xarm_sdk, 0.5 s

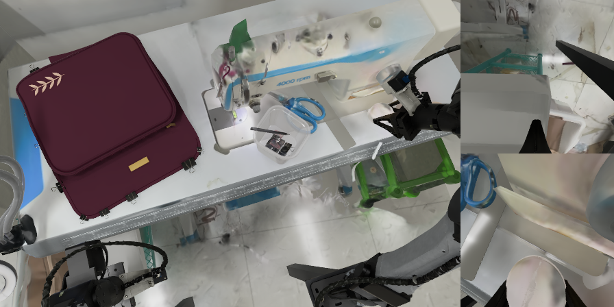R 350 -459 46, 53 32 -78, 48 -88 -3, 51. L 148 257 -40, 3 0 -100, -100 -2 -3, 0. Camera 143 -10 751, 30 -7 -95, -29 -96 -1
right.set_servo_cartesian([350.4, -459.2, 46.1, -177.9, -38.3, 27.6])
right.set_gripper_position(464)
left.set_servo_cartesian([148.2, 257.3, -39.7, -178.3, -0.1, -88.6])
left.set_gripper_position(0)

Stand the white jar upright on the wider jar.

right.set_servo_cartesian([325.1, -536.5, 75.3, -178.9, -39.3, 29.3])
right.set_gripper_position(330)
left.set_servo_cartesian([148.2, 257.3, -39.8, -178.4, -0.1, -88.6])
